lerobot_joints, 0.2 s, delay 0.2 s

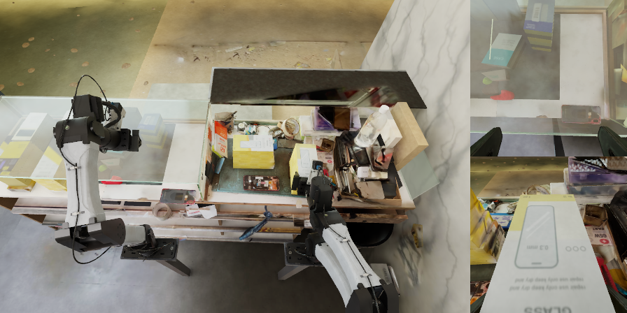R joints 10 36 13 -3 13 5, 272 -298 126, 90 -6 -42, -6 -100 2, 92. L joints 13 76 99 -83 6 11, 274 360 314, 50 2 -86, 2 -100 -1, 92. Camera -178 -28 940, 54 2 -84, 3 -100 -1
{"right_j1.pos": 10.4, "right_j2.pos": 36.1, "right_j3.pos": 12.9, "right_j4.pos": -2.7, "right_j5.pos": 12.6, "right_j6.pos": 5.1, "right_grip.pos": 100, "left_j1.pos": 13.1, "left_j2.pos": 76.1, "left_j3.pos": 99.0, "left_j4.pos": -83.3, "left_j5.pos": 5.6, "left_j6.pos": 10.7, "left_grip.pos": 100}

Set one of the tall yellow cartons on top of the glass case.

{"right_j1.pos": 8.7, "right_j2.pos": 42.4, "right_j3.pos": 12.1, "right_j4.pos": 2.6, "right_j5.pos": 9.6, "right_j6.pos": 5.1, "right_grip.pos": 100, "left_j1.pos": 13.1, "left_j2.pos": 76.1, "left_j3.pos": 99.0, "left_j4.pos": -83.3, "left_j5.pos": 5.6, "left_j6.pos": 10.7, "left_grip.pos": 100}
